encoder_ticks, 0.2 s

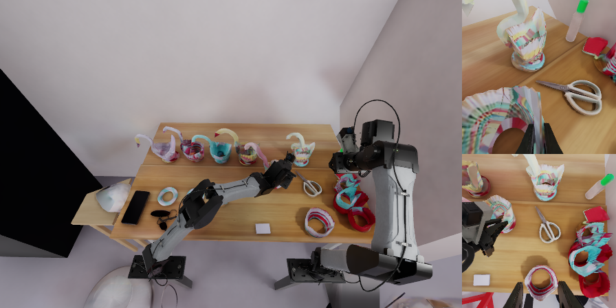R joints -12 78 101 -83 -7 -12, 283 -347 332, 51 2 -86, 4 -100 0, 36. L joints -58 137 111 -5 -12 -12, 380 -235 131, 61 -60 -51, -67 -74 7, 12. Camera -120 24 881, 63 1 -78, 2 -100 1
1913,2932,3192,1102,1967,1910,36,1387,3610,3308,1993,1915,1914,12

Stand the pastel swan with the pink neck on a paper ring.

1913,2932,3192,1102,1967,1910,37,1389,3531,3193,2010,1862,1878,10
